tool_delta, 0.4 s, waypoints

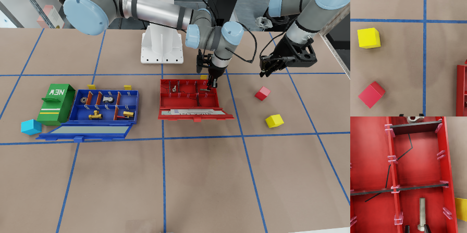R 213 636 476, 0 100 0, 6 0 100, 23. L 418 486 439, 0 100 0, -100 0 -4, 24. Camera 704, 4 91 42, 100 -5 0

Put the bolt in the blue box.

R479514499500500499499 L500499499501500500501
